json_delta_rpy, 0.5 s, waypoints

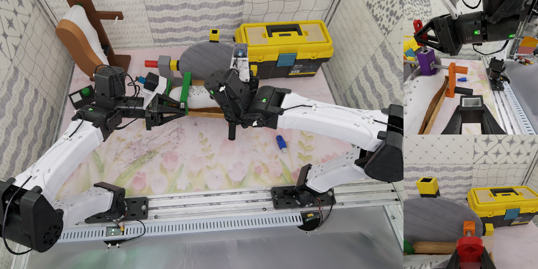R 293 -102 308, 95 -19 -25, -18 -98 6, 22. L 188 68 281, -4 -99 -15, -100 2 8, 22. Camera -192 26 833, 48 -2 -88, -7 -100 -2

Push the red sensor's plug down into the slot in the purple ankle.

{"right": {"position": {"x": 0.0, "y": 1.6, "z": -8.8}, "rotation": {"roll": -1.7, "pitch": 0.7, "yaw": 0.4}, "grip": 0.00}, "left": {"position": {"x": 0.0, "y": 0.0, "z": -0.1}, "grip": 0.00}}
